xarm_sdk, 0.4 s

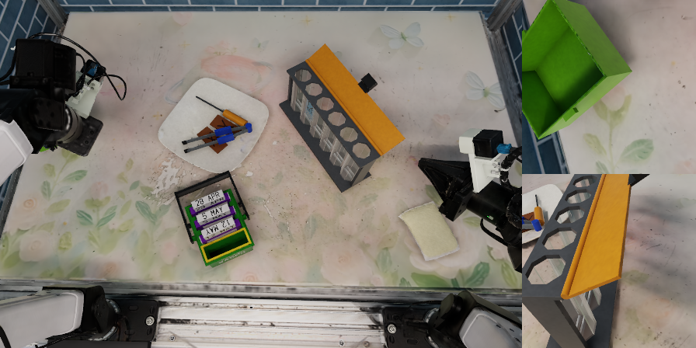R 266 -273 140, 69 64 -34, 63 -76 -16, 0. L 322 369 156, 39 38 -84, -25 -83 -50, 46. Camera 14 -2 709, 38 3 -93, 3 -100 -3
right.set_servo_cartesian([266.5, -273.3, 140.1, -155.2, -68.0, 16.1])
right.set_gripper_position(0)
left.set_servo_cartesian([322.0, 369.0, 155.8, -149.3, -13.2, -24.3])
left.set_gripper_position(422)

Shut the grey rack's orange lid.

right.set_servo_cartesian([302.7, -264.4, 118.2, -184.7, -76.2, 50.2])
left.set_servo_cartesian([351.1, 393.6, 159.4, -153.4, -23.6, -9.3])
left.set_gripper_position(420)
